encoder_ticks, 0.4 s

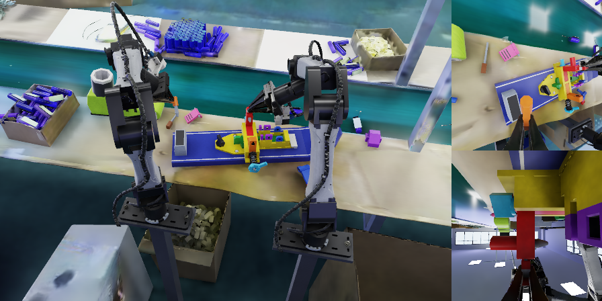R joints 12 122 94 -66 -61 86, 356 6 126, -21 85 -48, -97 -24 0, 9. L joints 24 78 70 -68 33 13, 282 243 189, 40 -42 -81, 1 -89 46, 7. Camera -579 -89 970, 66 12 -74, 19 -98 0
2186,3435,3121,1297,1350,3024,9,2318,2934,2840,1278,2426,2198,7

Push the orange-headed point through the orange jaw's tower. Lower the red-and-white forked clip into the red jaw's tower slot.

2186,3435,3119,1298,1354,3023,24,2318,2934,2840,1278,2426,2198,0
